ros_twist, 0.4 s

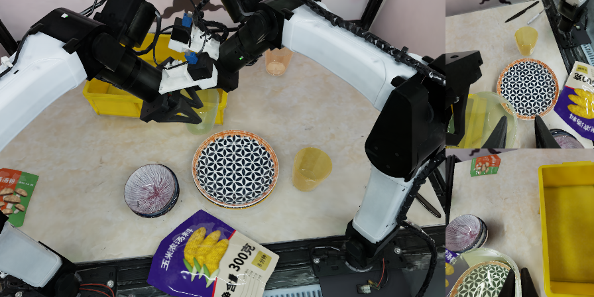R 328 3 226, 5 70 -71, 98 -17 -10, 8. L 243 10 247, -8 -69 -72, -98 17 -6, 28. Camera -117 -1 715, 50 -6 -86, -11 -99 0

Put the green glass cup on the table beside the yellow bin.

right_twist: {linear: {x: 0.000, y: 0.000, z: 0.000}, angular: {x: 0.00, y: 0.00, z: 0.00}}
right_gripper: {position: 0.000}
left_twist: {linear: {x: 0.001, y: -0.011, z: -0.024}, angular: {x: -0.02, y: 0.01, z: 0.00}}
left_gripper: {position: 0.028}
